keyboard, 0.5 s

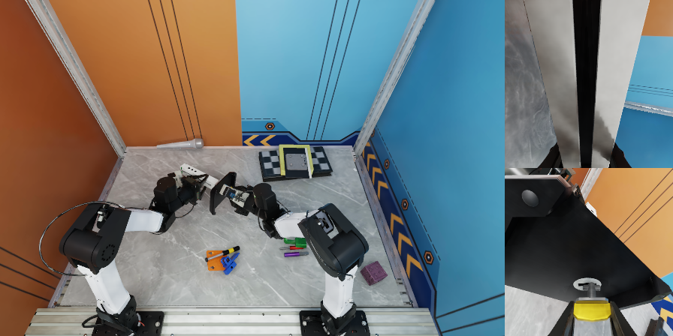R -78 756 522, -72 27 64, 45 -53 72, 31. L -182 760 579, 56 23 79, 12 -97 20, 34. Camera 896, 0 77 64, 100 0 0

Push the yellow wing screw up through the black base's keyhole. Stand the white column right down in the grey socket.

R> a5 r2 s1 x13 L> r1 x13
